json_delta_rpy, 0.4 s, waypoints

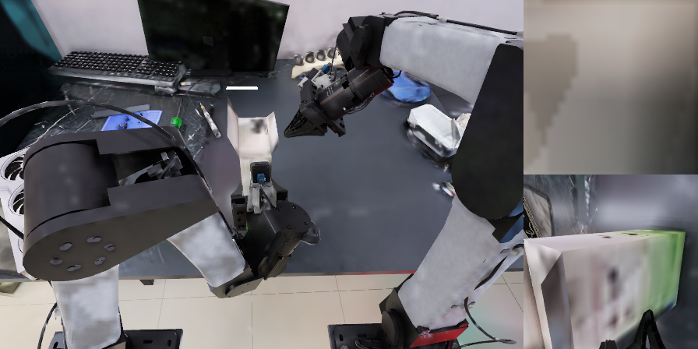R 340 -70 179, 7 69 -72, 1 -72 -70, 0. L 287 -6 83, 98 8 -16, 8 -100 0, 58. Camera -80 -1 554, 64 -3 -77, -3 -100 1

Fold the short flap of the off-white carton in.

{"right": {"position": {"x": -2.0, "y": 4.9, "z": 8.3}, "rotation": {"roll": 1.3, "pitch": -1.7, "yaw": 0.7}}, "left": {"position": {"x": -0.5, "y": -1.1, "z": -6.0}, "rotation": {"roll": 0.7, "pitch": 0.9, "yaw": -1.0}, "grip": 0.51}}
